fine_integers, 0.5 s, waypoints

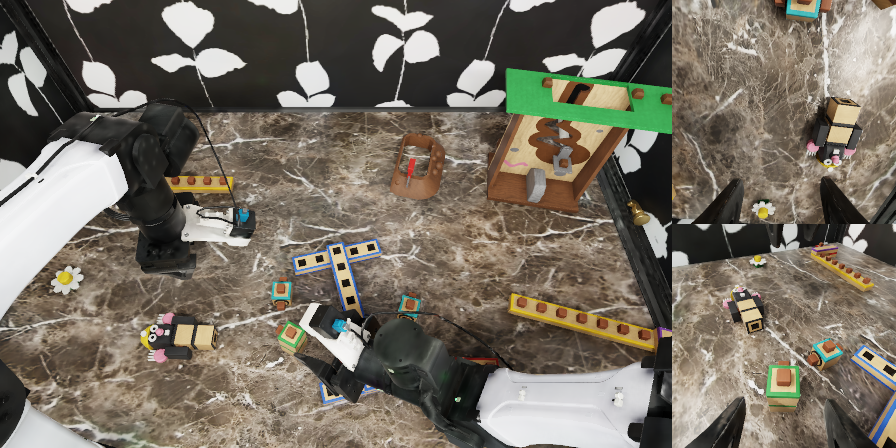R 190 43 93, 42 81 -41, 88 -47 -1, 57. L 300 233 143, 1 1 -100, -99 -10 -1, 56. Camera 1 5 712, 53 1 -85, 0 -100 -1
19032,4300,9250,-19250,-11515,-12398,5677,30005,23318,14322,-23229,20914,-31,5591

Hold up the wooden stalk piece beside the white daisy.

19974,6190,7515,-19068,-11462,-12630,5680,29918,23253,14381,-23250,20848,-90,5660
